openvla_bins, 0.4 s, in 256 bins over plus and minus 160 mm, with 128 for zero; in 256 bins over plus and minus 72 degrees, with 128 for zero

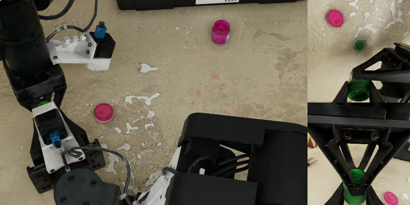R -153 28 721, -42 -75 51, 91 -37 21, 33. L -155 8 708, 10 72 69, 42 60 -68, 32. Camera 716, 0 -54 -84

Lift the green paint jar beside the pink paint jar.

127 128 128 128 128 128 71 128 128 128 128 128 128 39
